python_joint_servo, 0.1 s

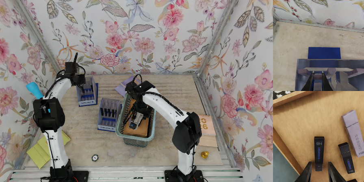R joints 39 107 103 -86 1 -114, 272 -85 166, 1 0 -100, 45 89 0, 28. L joints 3 126 111 -34 -3 -5, 585 340 134, 65 8 -76, 14 -99 1, 13. Camera -123 -61 884, 63 0 -78, 0 -100 -1
right.servo_j([0.687, 1.873, 1.804, -1.493, 0.012, -1.995])
right.gripper.move(0.028)
left.servo_j([0.051, 2.206, 1.935, -0.594, -0.051, -0.081])
left.gripper.move(0.013)

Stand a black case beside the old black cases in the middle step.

left.servo_j([0.051, 2.208, 1.941, -0.608, -0.047, -0.080])
left.gripper.move(0.006)
